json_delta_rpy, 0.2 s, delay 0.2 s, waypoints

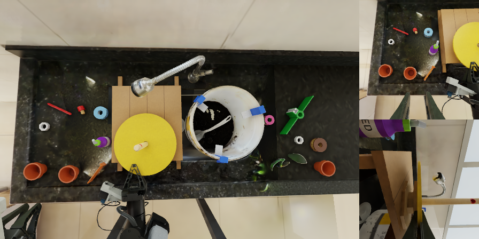R 349 103 105, 100 6 0, 0 -1 100, 5. L 289 307 260, 57 0 -82, -1 -100 0, 25. Camera 459 -10 692, 8 -7 -99, -1 -100 6

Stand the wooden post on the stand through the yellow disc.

{"right": {"position": {"x": 0.7, "y": 2.0, "z": 1.9}, "rotation": {"roll": 0.1, "pitch": -0.3, "yaw": 0.1}, "grip": 0.00}, "left": {"position": {"x": 0.2, "y": 0.5, "z": -0.4}, "rotation": {"roll": -0.1, "pitch": 0.1, "yaw": 0.2}}}
